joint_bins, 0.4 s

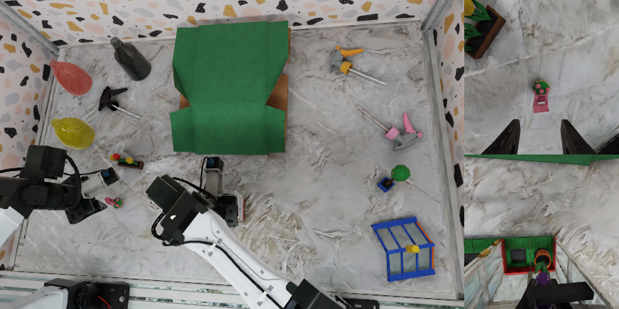R joints 54 101 79 -65 15 53, 230 -59 100, 25 -10 -96, 0 -99 11, 16. L joints -4 80 56 -62 6 53, 240 268 95, 8 -12 -99, -84 -54 0, 41. Camera 146 -210 844, 27 18 -95, 4 -98 -17

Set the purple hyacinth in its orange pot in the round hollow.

129 128 127 129 128 128 0 128 128 128 128 128 128 115
